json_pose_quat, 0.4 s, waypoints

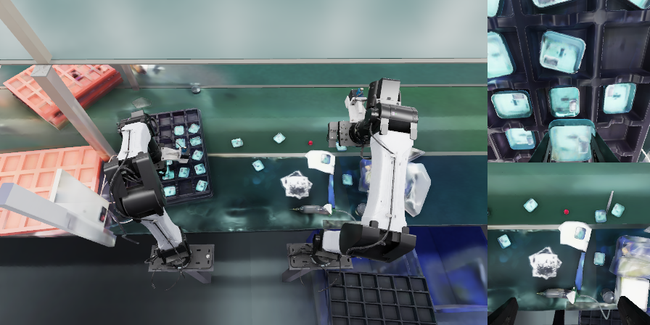R 277 -273 305, 44 1 -90, 0 -100 -1, 95. L 290 314 92, -3 -5 -100, -99 -14 3, 37. Camera -150 35 929, 49 -2 -87, -1 -100 1
{"right": {"position": [0.277, -0.273, 0.305], "rotation": [0.003, -0.974, 0.001, -0.226], "gripper": 0.095}, "left": {"position": [0.290, 0.314, 0.092], "rotation": [0.027, 0.756, -0.654, 0.005], "gripper": 0.037}}

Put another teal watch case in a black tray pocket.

{"left": {"position": [0.284, 0.367, 0.072], "rotation": [0.013, 0.769, -0.639, 0.010], "gripper": 0.000}}
